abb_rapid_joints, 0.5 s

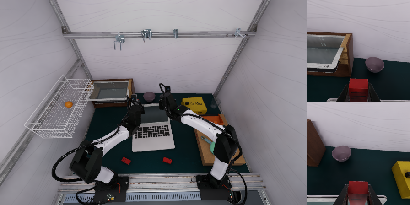R joints 41 104 90 -18 33 20, 449 -29 261, 90 7 -44, 7 -100 -1, 26. L joints -30 85 53 19 -34 -10, 433 165 257, 98 8 -18, 8 -100 1, 27. Camera -134 52 890, 66 0 -75, -1 -100 0
T_ROB_R: MoveAbsJ [40.9,104.1,90.1,-18.2,32.7,20.2], vmax, fine, tool0;
T_ROB_R: g_MoveTo 25.8;
T_ROB_L: MoveAbsJ [-30.4,84.8,52.5,19.4,-33.8,-10.4], vmax, fine, tool0;
T_ROB_L: g_MoveTo 26.8;

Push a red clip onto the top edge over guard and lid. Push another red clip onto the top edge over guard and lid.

T_ROB_R: MoveAbsJ [41.1,105.6,88.5,-21.1,31.6,20.1], vmax, fine, tool0;
T_ROB_R: g_MoveTo 0.2;
T_ROB_L: MoveAbsJ [-30.5,86.1,50.5,16.4,-33.2,-10.0], vmax, fine, tool0;
T_ROB_L: g_MoveTo 0.0;
